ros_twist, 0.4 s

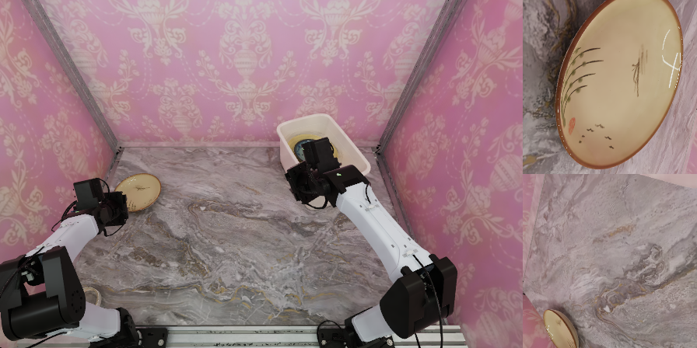R 372 -134 239, 54 36 -76, -63 -43 -65, 35. L 383 401 106, 68 6 -73, 73 6 68, 29. Camera -109 -46 883, 62 0 -78, 0 -100 0

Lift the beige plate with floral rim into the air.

right_twist: {linear: {x: -0.016, y: 0.011, z: -0.003}, angular: {x: 0.00, y: 0.01, z: 0.03}}
right_gripper: {position: 0.036}
left_twist: {linear: {x: 0.000, y: 0.000, z: 0.000}, angular: {x: 0.00, y: 0.00, z: 0.00}}
left_gripper: {position: 0.029}
